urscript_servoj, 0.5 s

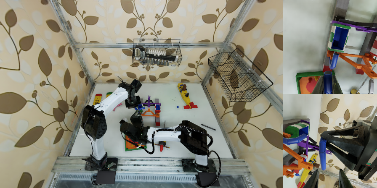R joints 73 113 72 1 73 -65, 280 74 185, 98 -5 -19, 20 21 96, 30. L joints -30 107 97 -69 2 -42, 345 100 161, 15 -12 -98, 19 -97 15, 11. Camera -124 31 871, 64 3 -77, 2 -100 -2
servoj([1.2821, 1.9708, 1.2637, 0.0102, 1.2744, -1.1301]) # right
rq_move(175) # right
servoj([-0.5182, 1.8693, 1.6885, -1.1967, 0.0391, -0.7379]) # left
rq_move(225) # left

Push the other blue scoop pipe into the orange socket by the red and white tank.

servoj([1.2829, 2.0068, 1.2507, 0.0416, 1.3388, -1.1149]) # right
rq_move(174) # right
servoj([-0.5205, 1.8537, 1.6867, -1.1953, 0.0291, -0.7461]) # left
rq_move(255) # left
